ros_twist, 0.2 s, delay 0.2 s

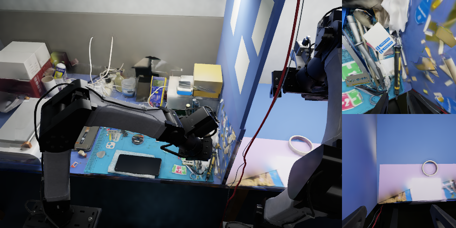R 276 -333 316, 49 1 -87, -1 -100 -1, 92. L 220 -123 84, 32 -43 -85, -22 -90 37, 28. Camera -245 -62 709, 72 8 -69, 11 -99 0

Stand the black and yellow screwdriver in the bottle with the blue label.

right_twist: {linear: {x: 0.000, y: 0.000, z: 0.000}, angular: {x: 0.00, y: 0.00, z: 0.00}}
right_gripper: {position: 0.092}
left_twist: {linear: {x: 0.037, y: -0.046, z: -0.092}, angular: {x: 0.01, y: 0.01, z: 0.01}}
left_gripper: {position: 0.027}
